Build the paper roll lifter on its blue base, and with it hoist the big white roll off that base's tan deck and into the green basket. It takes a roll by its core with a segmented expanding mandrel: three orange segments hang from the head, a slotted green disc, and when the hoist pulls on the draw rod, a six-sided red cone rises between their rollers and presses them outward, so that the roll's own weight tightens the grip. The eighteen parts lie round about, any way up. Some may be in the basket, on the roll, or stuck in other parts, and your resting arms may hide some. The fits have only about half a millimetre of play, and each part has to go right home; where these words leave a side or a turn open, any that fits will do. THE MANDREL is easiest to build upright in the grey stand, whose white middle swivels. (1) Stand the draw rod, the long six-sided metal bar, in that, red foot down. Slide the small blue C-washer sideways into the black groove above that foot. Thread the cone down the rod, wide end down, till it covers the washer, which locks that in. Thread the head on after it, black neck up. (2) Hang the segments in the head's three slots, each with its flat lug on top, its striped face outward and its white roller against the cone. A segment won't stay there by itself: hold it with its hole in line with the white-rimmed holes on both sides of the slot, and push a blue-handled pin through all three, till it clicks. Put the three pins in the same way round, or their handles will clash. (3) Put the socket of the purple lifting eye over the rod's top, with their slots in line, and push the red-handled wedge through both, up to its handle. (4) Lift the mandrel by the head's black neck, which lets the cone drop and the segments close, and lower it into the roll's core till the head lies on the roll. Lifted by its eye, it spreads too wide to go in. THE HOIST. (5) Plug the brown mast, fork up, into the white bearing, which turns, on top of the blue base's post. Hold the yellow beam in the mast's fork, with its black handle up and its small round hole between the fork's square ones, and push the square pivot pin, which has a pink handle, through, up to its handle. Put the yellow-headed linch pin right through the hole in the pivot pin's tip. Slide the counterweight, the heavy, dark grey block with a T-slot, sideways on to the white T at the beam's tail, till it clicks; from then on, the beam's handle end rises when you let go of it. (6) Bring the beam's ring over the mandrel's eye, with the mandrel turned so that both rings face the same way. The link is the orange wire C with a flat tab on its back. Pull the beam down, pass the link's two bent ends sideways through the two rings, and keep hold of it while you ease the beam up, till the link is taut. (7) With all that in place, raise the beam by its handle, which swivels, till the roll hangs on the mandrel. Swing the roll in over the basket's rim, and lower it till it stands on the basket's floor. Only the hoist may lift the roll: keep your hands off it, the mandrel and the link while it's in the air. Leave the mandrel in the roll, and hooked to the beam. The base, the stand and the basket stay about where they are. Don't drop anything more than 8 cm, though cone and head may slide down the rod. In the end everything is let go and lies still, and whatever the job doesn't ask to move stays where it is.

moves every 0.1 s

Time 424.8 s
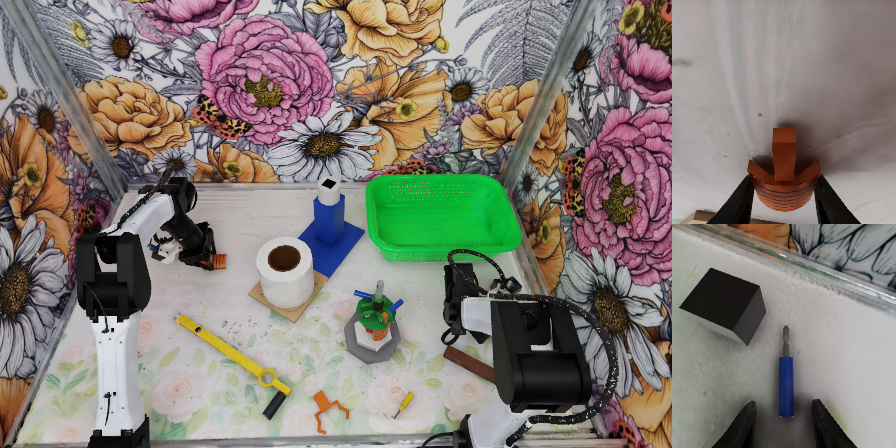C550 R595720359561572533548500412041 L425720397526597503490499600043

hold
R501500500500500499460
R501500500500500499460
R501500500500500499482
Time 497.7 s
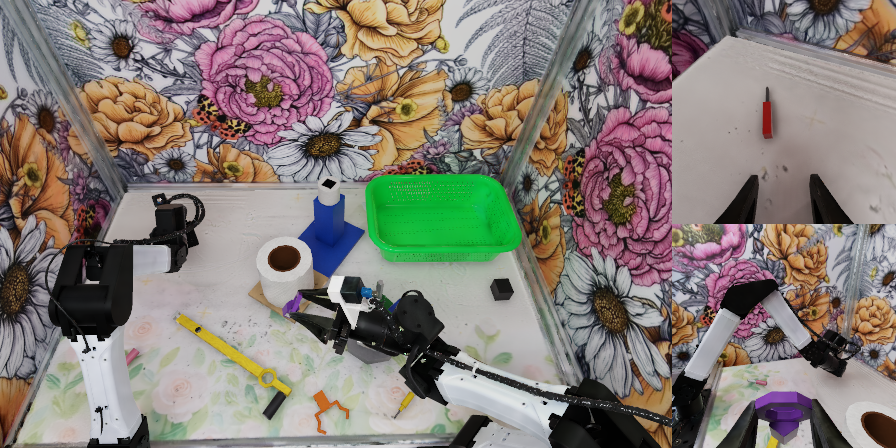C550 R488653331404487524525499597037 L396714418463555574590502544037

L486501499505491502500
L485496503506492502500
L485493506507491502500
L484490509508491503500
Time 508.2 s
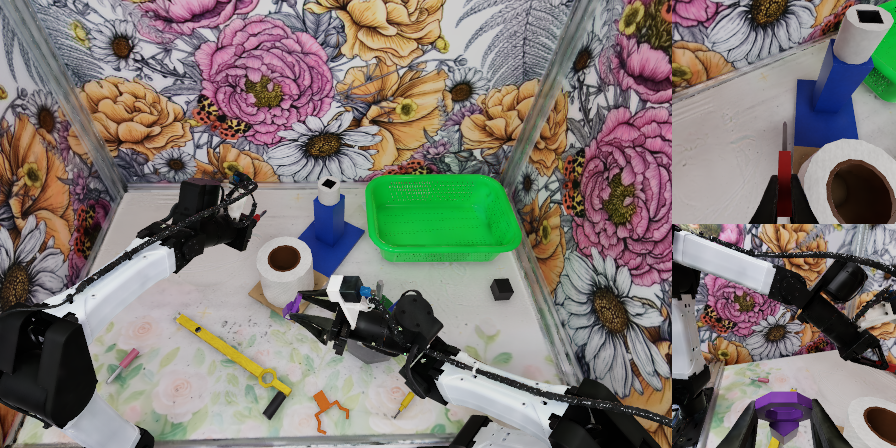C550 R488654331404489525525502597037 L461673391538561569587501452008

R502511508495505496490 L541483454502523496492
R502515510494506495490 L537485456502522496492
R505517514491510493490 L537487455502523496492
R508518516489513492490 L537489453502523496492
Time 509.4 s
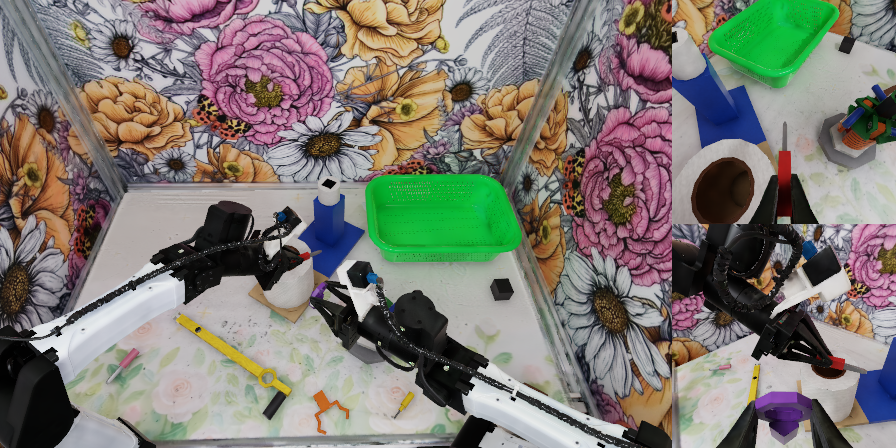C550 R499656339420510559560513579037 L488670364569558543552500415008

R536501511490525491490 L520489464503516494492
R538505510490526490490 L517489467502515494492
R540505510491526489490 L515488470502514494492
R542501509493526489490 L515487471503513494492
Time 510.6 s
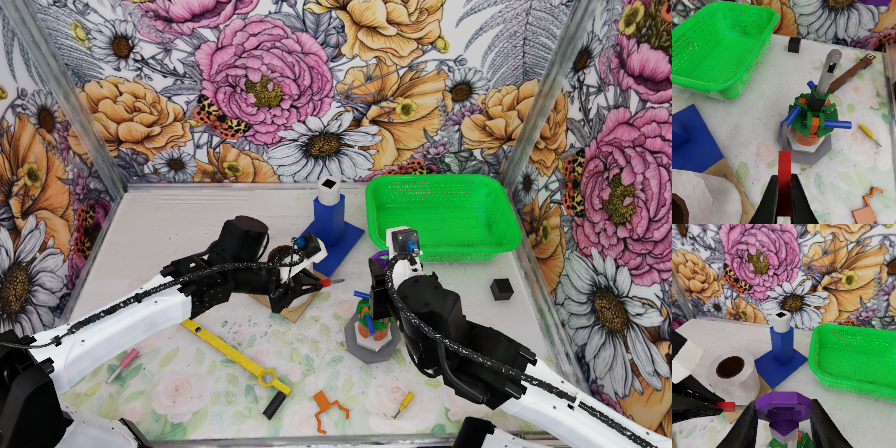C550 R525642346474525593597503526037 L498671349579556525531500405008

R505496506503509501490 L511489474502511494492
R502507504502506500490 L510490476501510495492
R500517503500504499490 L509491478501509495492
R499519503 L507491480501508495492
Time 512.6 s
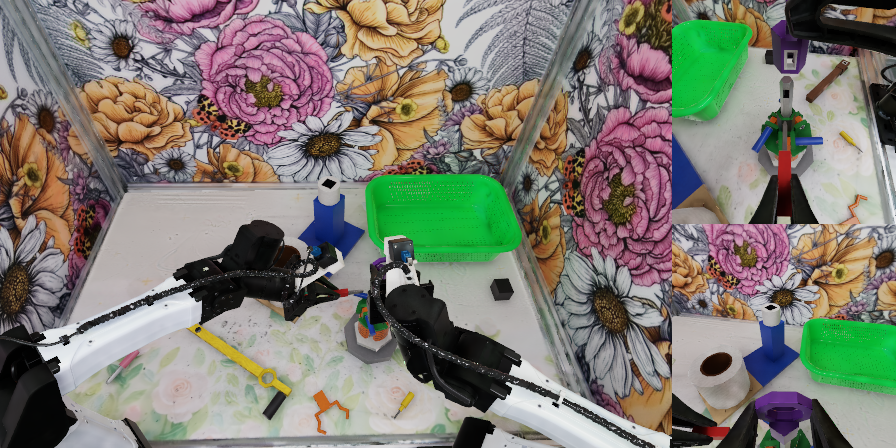C550 R526648347480526594598501521037 L506668343583553517520501402008

L500492497
L500494497
L499498498
hold
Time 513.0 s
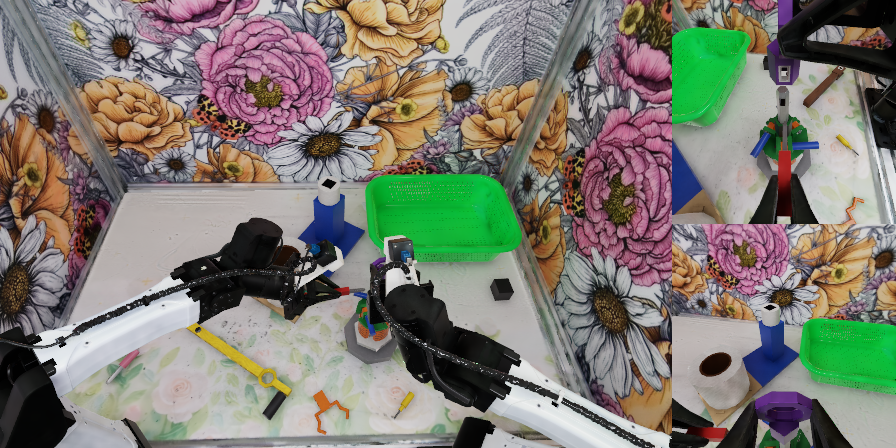C550 R526649347480526595598501520037 L507666343585551517519500402008

hold
L499502500
L499502500
L499502500
hold
hold
L499502500
hold
L499502500
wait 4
R500502501500498500490
R500504501501496501490
R499504500501495501490
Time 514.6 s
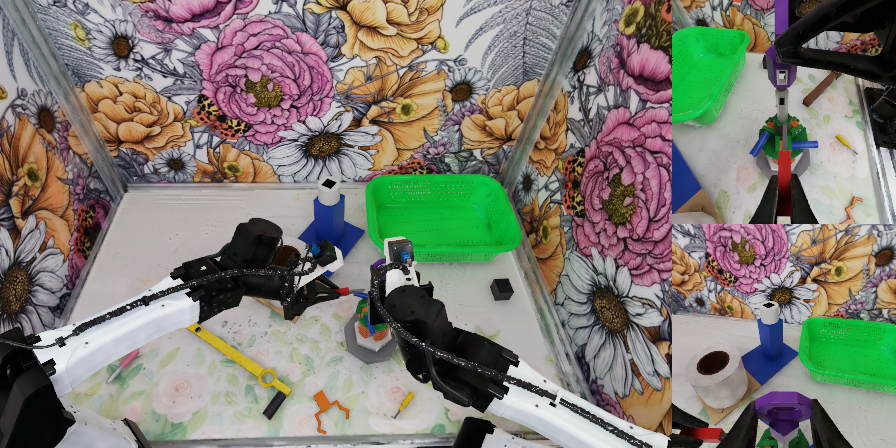C550 R526651348480527594598500520037 L506666343584551516519500402008

R498500499501495501490
R495496499501496502490
R495497499501496501490
R496500499501497501490
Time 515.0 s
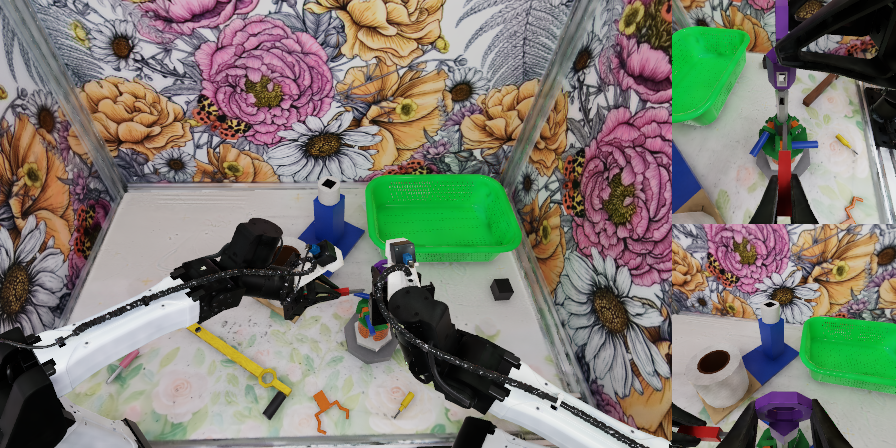C550 R527651348479526594598501521037 L506666343584551516519500402008

R496502499500497500490
R497501499500497500490
R497498498500497500490
R497498498501497501490
R497497498501497500490
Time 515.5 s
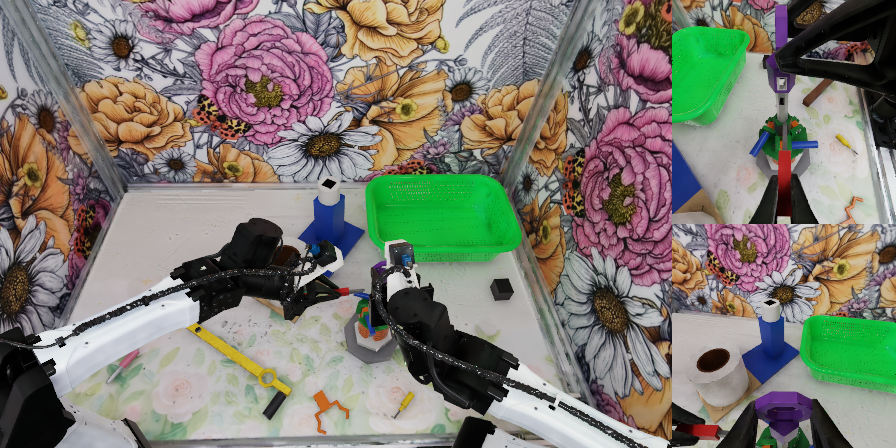C550 R526652348479526594598501522037 L506666343584551516519500402008

R497497499500497500490
R497496499
R497496499
R499496499
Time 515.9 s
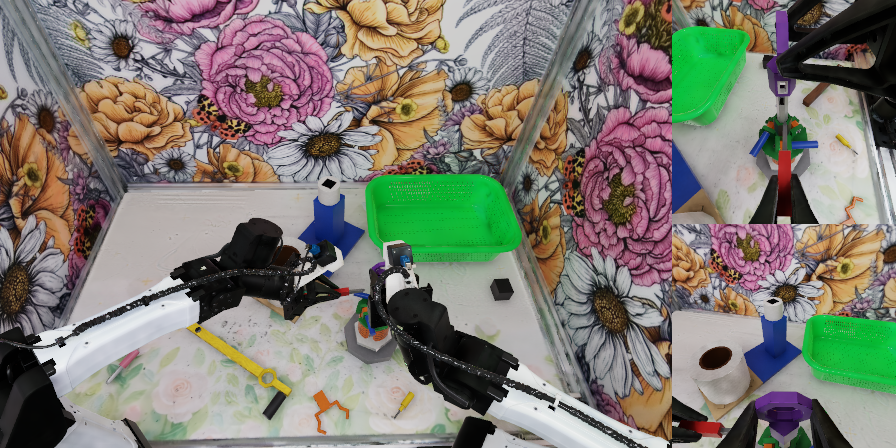C550 R526652347477527594597500524037 L506666343584551516519500402008

R500496499
R500496500
R500497500
R500497500
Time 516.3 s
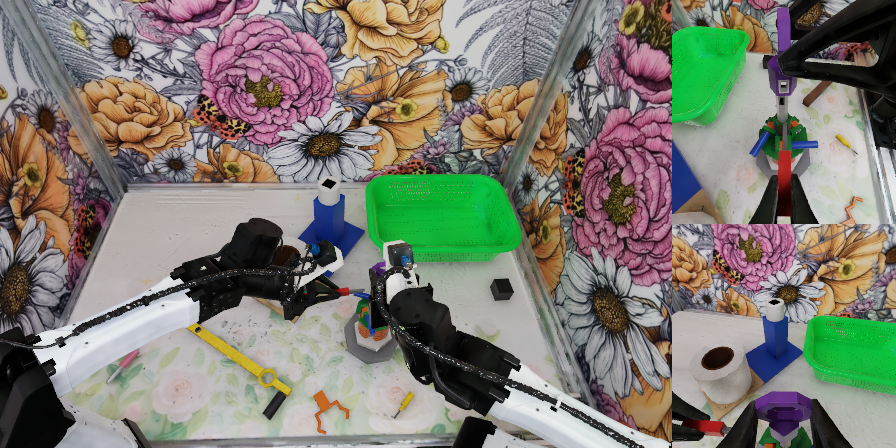C550 R526652347476526594597501524037 L506666343584551516519500402008

R500498500
hold
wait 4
R501501500
R501499500
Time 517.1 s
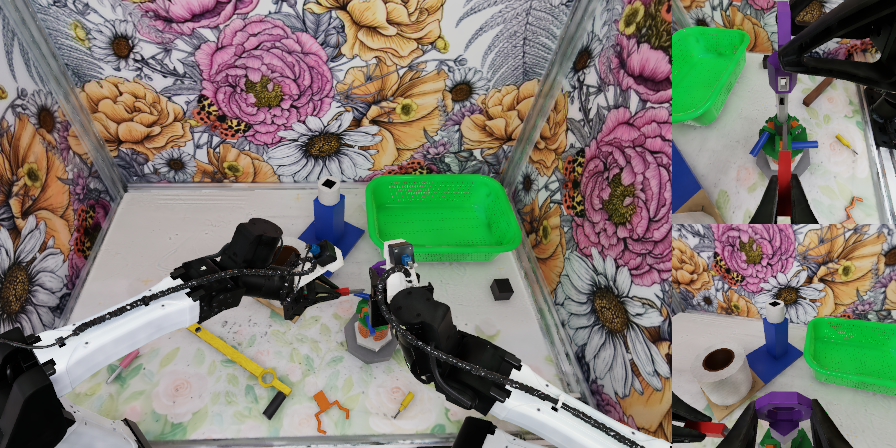C550 R526651347476526594597501524037 L506666343584551516519500402008

R501497500
R501495501
R501495501
R501498501
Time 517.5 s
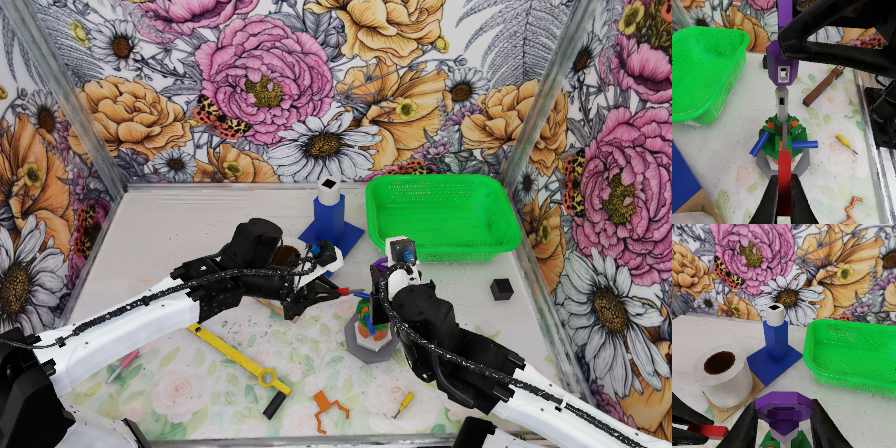C550 R526649347476525594597502524037 L506666343584551516519500402008

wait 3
R500500500501500500490
R500498501501500501490
R499500501
R499503501
R499506500
R499509500500499500490
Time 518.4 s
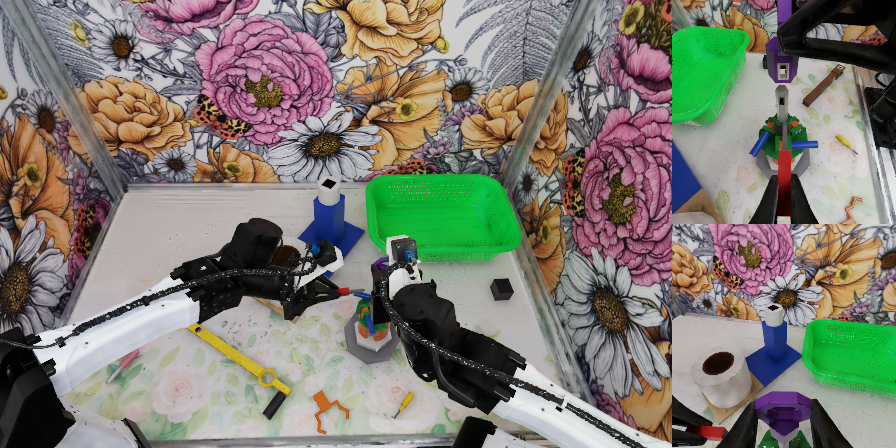C550 R526649347477525594597501524037 L506666343584551516519500402008

R499510500
R498508500
R498506500
R498506500
R498506500
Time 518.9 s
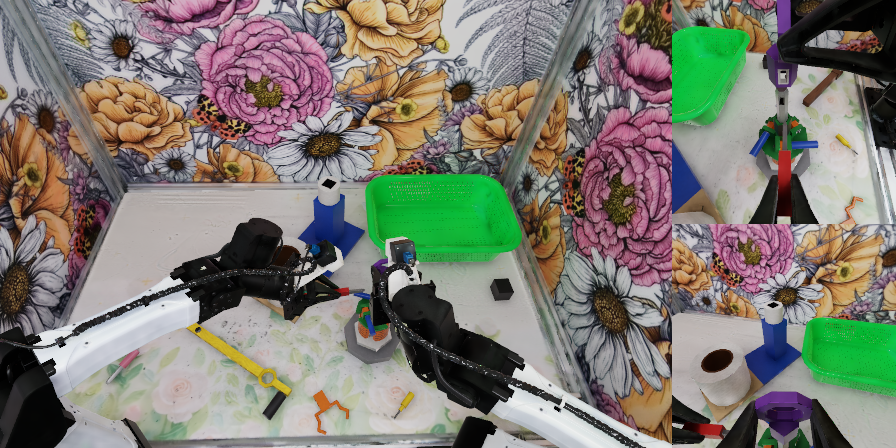C550 R526650347477526594597501524037 L506666343584551516519500402008

R499505500
R499503500
hold
hold
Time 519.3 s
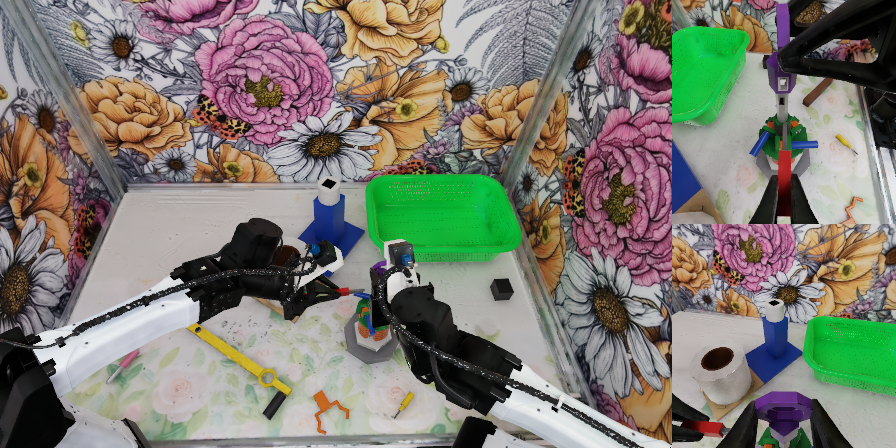C550 R526651347476526594597501525037 L506666343584551516519500402008

hold
hold
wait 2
R500502500
R499503500
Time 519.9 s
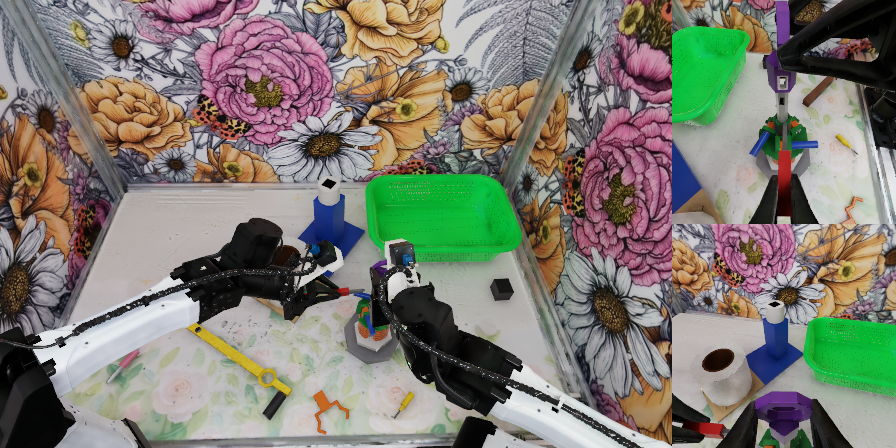C550 R526651347476526594597501525037 L506666343584551516519500402008

R499503500
R499503500
R499503500501500500490
R499503500
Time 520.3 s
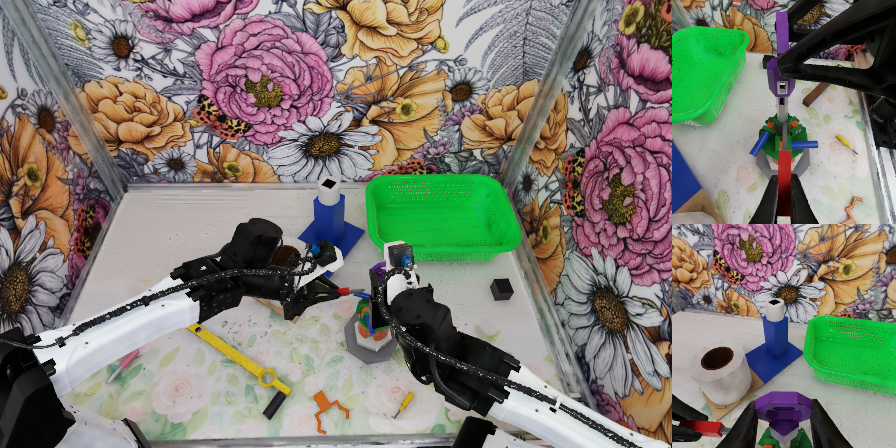C550 R526653348476526594597501525037 L506666343584551516519500402008

R499503500
R499502500
R500504500
R501505500
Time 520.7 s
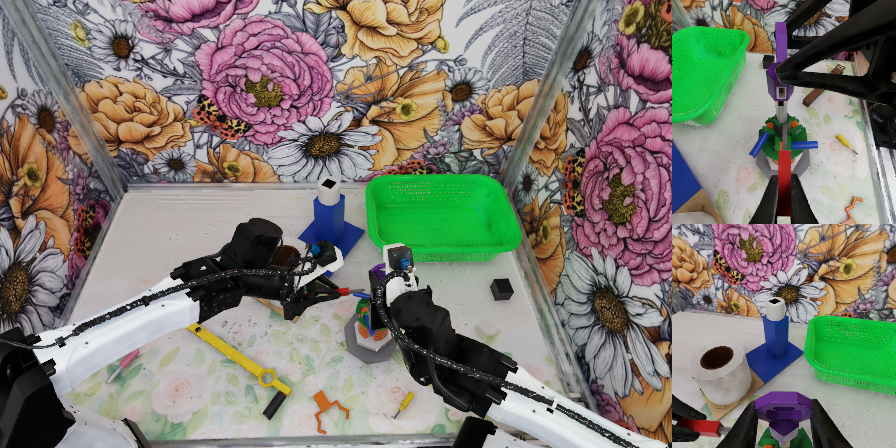C550 R526654348476525594597501525037 L506666343584551516519500402008

R501505500
R501505499
R500505499
R501505499
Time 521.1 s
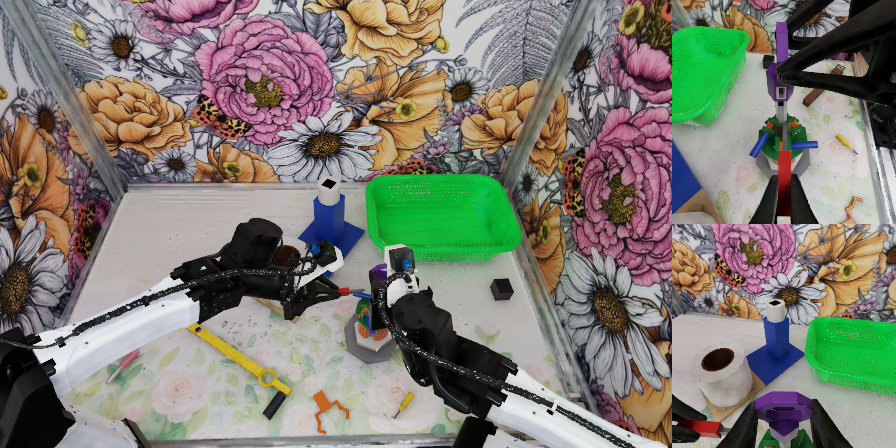C550 R526654348476524594597502525037 L506666343584551516519500402008

R501505500498500498490
R501505500498501498490
R500505499
R500505499
R502503500
R502503500
R502503500
R501501499
hold
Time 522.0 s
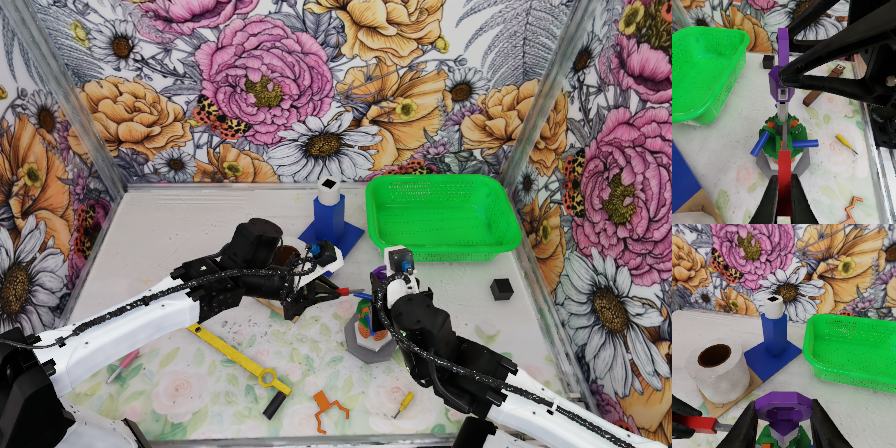C550 R526655347476526594597500524037 L506666342584551516519500402008

R500498500
R500497500
R500496500
R500496500
R499496500
R499496501
R500496501
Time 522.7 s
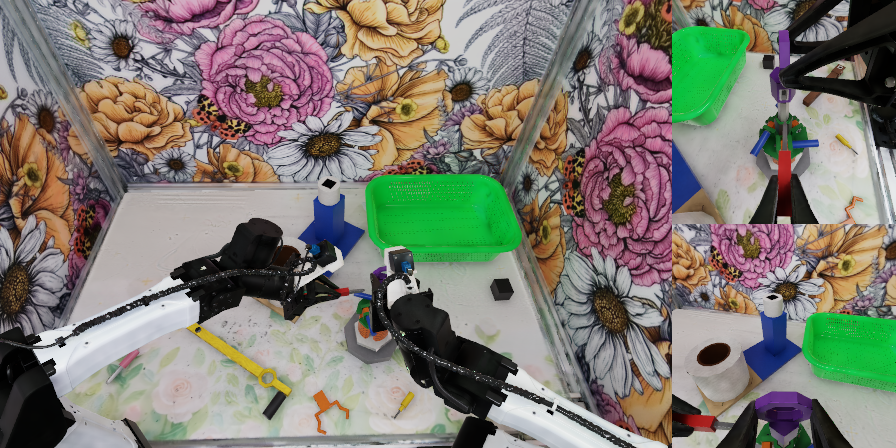C550 R526656347477526594597500524037 L506666342584551516519500402008

R500496501
R500496501
R500497501
R500497501
R499497501
R499498501502500502490
R499498501503500503490
R499501502503500503490
R498505502502499502490
R499511501
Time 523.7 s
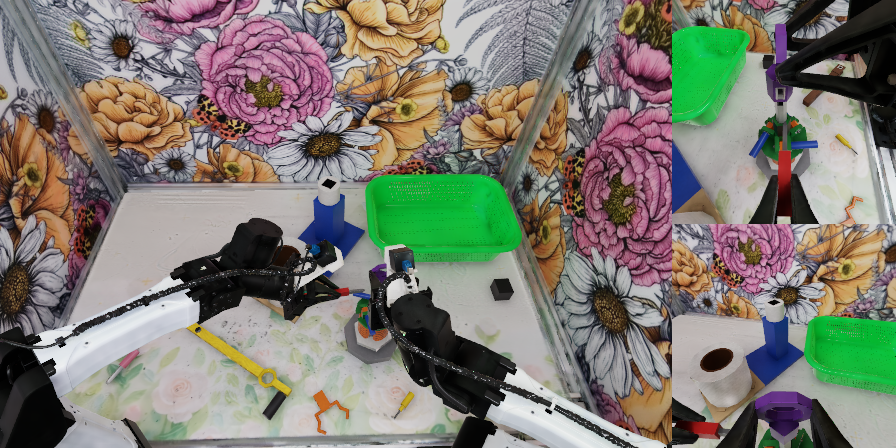C550 R526654348476524594597503524037 L506666342584551516519500402008

R500515499500499498490
R500518499499499497490
R500518499498499496490
R500518499498499496490
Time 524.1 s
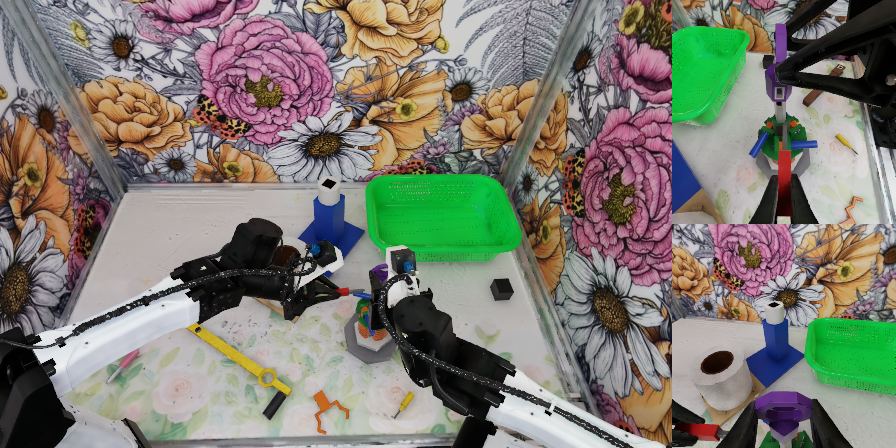C550 R526654348476522595597504524037 L506666342584551516519500402008

R500518499497499496490
R499518499497499496490
R499518498497498496490
R500517498497498496490
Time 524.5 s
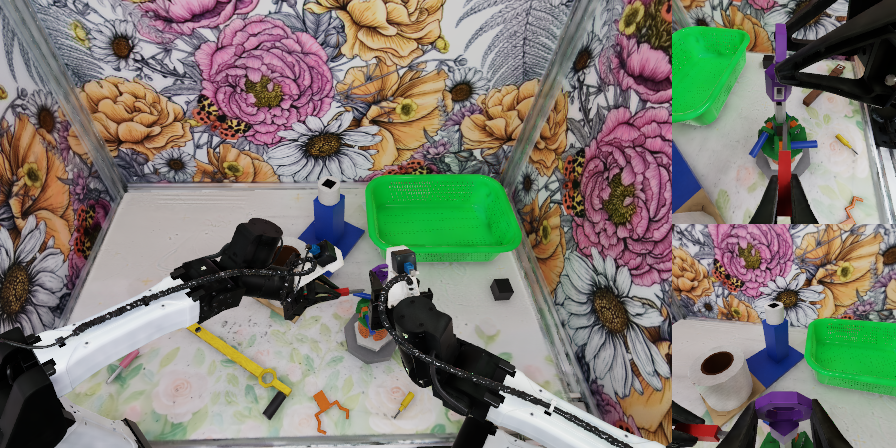C550 R526654348476521595597504524037 L506666343584551516519500402008

R500517498497499496490
R499516499497499495490
R499515499496499495490
R500500500500500500490
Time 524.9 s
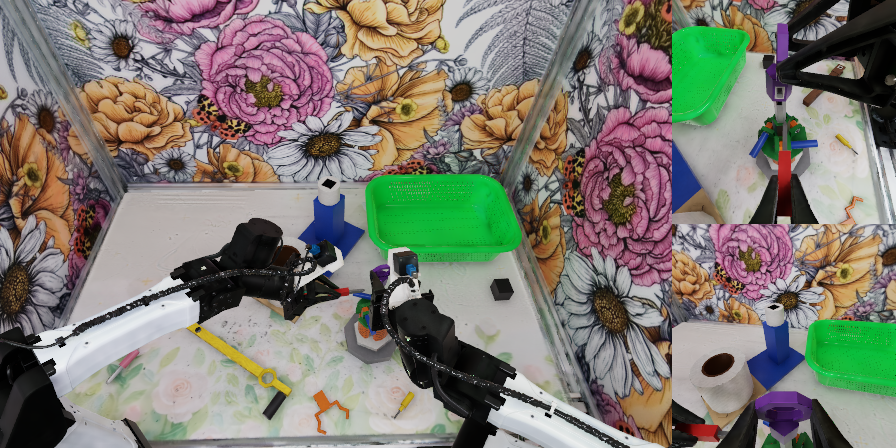C550 R526655348476520595597505524037 L506666343584551516519500402008

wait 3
R500502500
R499503500499500499490
R499505500
R499506500
R500507501498500498490
R500509501498500497490
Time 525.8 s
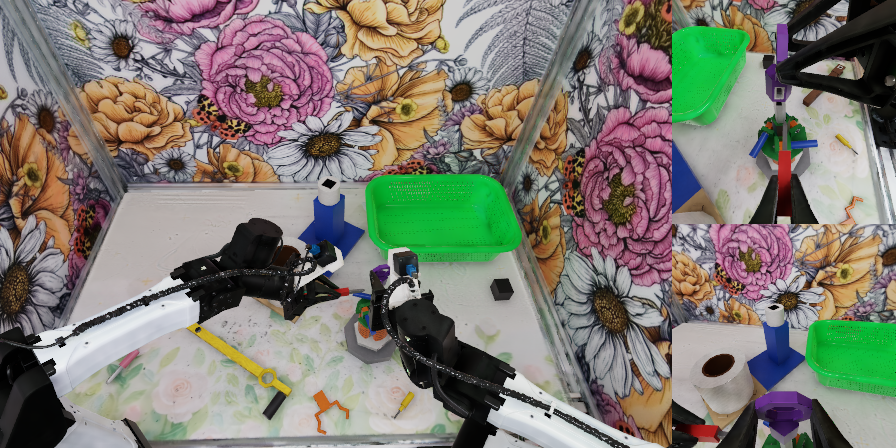C550 R526655348476519595597506524037 L506666343584551516519500402008

R499510501497499497490
R499511500497499497490
R499512501497499496490
R499513500497499496490
R499514501497499496490
R498513500497499496490
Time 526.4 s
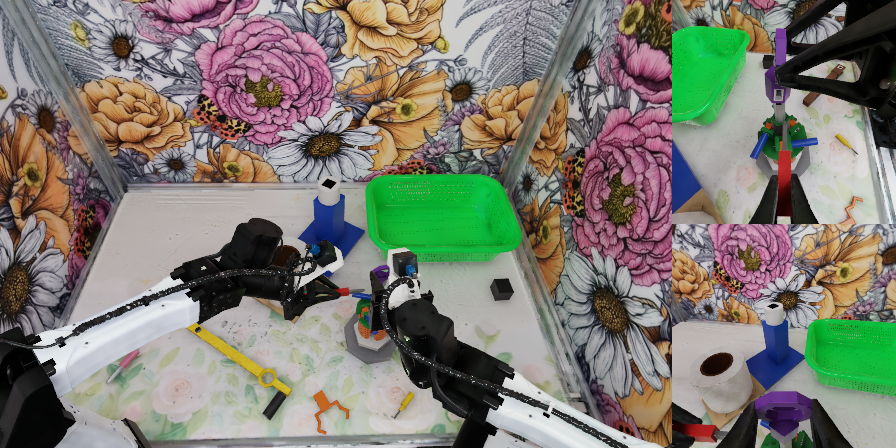C550 R526655348476520595597505523037 L506666343584551516519500402008

R499514500496499495490
R499516500496499495490
R498517500496499495490
R498518500495499494490
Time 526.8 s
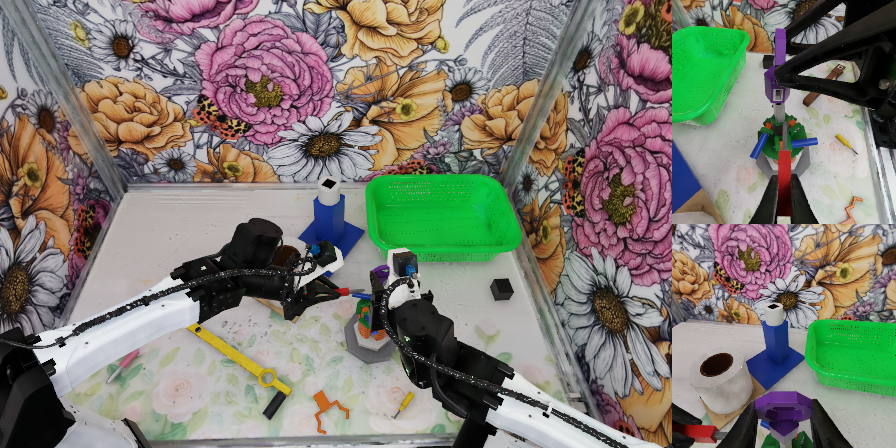C550 R526655348476519595597505523037 L506666343584551516519500402008

R499518500495499494490
R499518500495499494490
R499518500495499494490
R499518500495499494490
R499518500495499494490
R499517500495499495490
R499518500495499494490
R499518500495499494490
R499502500498500498490
R500485499500500501490
R500483499
R500481500
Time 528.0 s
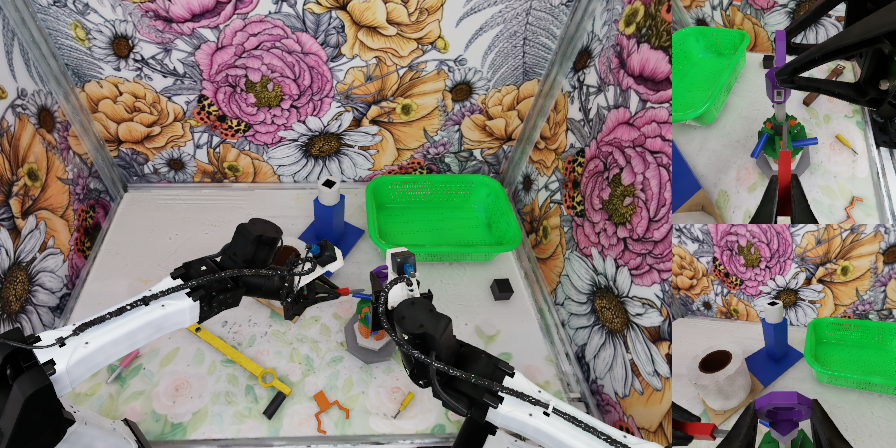C550 R526656348476522595597503524037 L506666343584551516519500402008

R501482499500500501490
R502481499500500501490
R501474498501500502490
R499470497501499502490
